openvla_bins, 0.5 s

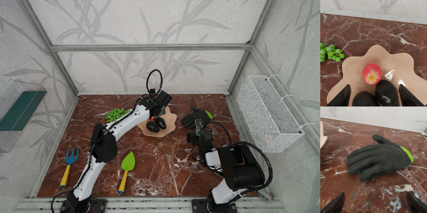R 218 144 952, 1 -40 92, 99 -13 -7, 94. L -37 14 951, -11 -5 99, 99 -13 10, 70. Camera 886, -1 -64 -76

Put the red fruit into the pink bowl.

128 128 128 128 128 128 255 127 128 128 128 128 128 193
